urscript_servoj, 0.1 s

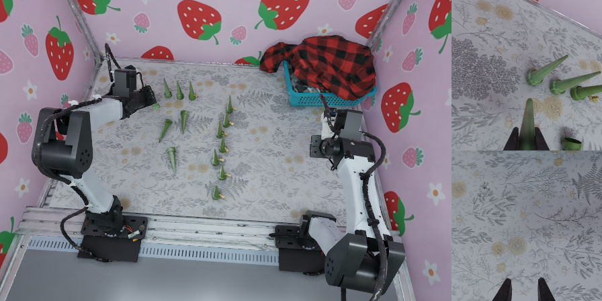R joints -7 55 46 -47 -4 -6, 259 -327 156, 56 0 -83, -1 -100 0, 22. L joints -3 98 57 -1 4 -24, 462 264 106, 74 -12 -66, 16 -92 35, 13. Camera -186 -38 876, 49 1 -87, 6 -100 2
servoj([-0.1286, 0.9625, 0.8032, -0.8117, -0.0700, -0.1052]) # right
rq_move(195) # right
servoj([-0.0523, 1.7048, 0.9970, -0.0096, 0.0755, -0.4222]) # left
rq_move(220) # left

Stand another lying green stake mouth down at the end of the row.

rq_move(193) # right
servoj([-0.0053, 1.8149, 0.9694, 0.3609, 0.1963, -0.2194]) # left
rq_move(255) # left
